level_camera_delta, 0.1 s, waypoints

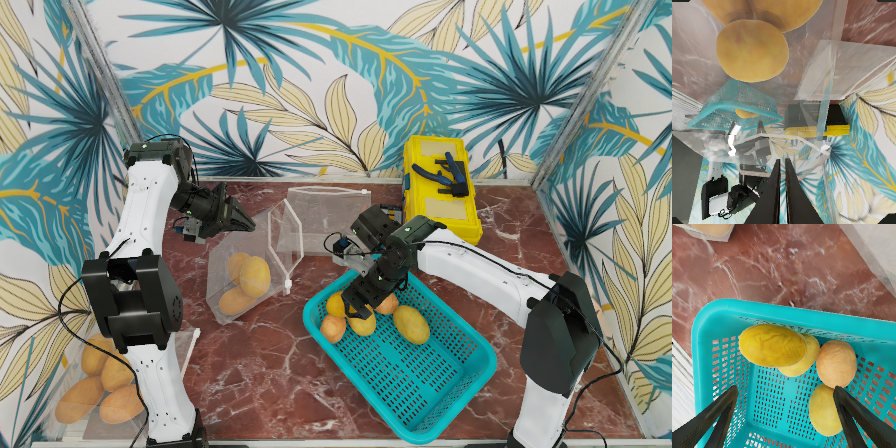R 79 746 404, -29 96 4, 64 16 76, 93. L -161 641 510, 72 69 9, -6 -6 100, 4. Camera 875, 2 78 63, 100 -3 0

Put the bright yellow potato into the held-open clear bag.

R470528508501500508501 L500500500500500500496
